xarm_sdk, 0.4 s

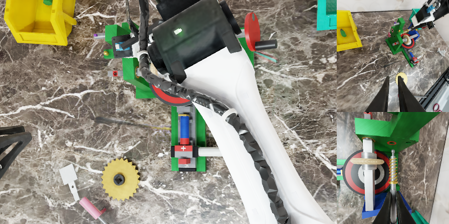R 453 -32 117, 21 33 -92, 97 7 25, 12. L 295 216 202, 50 -51 -71, -47 -84 27, 18. Camera 299 -189 692, 7 32 -95, 3 -95 -32
right.set_servo_cartesian([452.9, -32.3, 116.6, 164.9, -17.7, 99.0])
right.set_gripper_position(107)
left.set_servo_cartesian([294.6, 216.3, 201.6, 158.8, -40.8, -14.9])
left.set_gripper_position(165)

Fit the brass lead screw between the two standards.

right.set_servo_cartesian([450.4, -31.7, 121.1, 164.8, -18.1, 99.1])
right.set_gripper_position(0)
left.set_servo_cartesian([294.5, 216.2, 201.6, 158.8, -40.7, -14.8])
left.set_gripper_position(161)
